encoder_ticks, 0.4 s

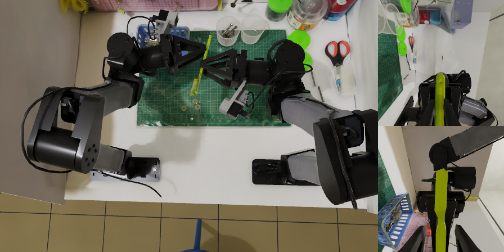R joints 15 83 21 59 -70 -93, 237 0 184, 10 100 0, 1 0 100, 40. L joints -12 91 27 66 67 -92, 283 13 183, 18 -98 -1, 2 0 100, 12. Camera -13 -8 844, 16 7 -98, 2 -100 -6
2216,2993,2291,2717,1255,991,40,1912,3083,2352,2795,2814,1001,12

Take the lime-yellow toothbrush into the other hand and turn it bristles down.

2216,2994,2292,2717,1255,991,0,1912,3083,2353,2795,2814,1001,0
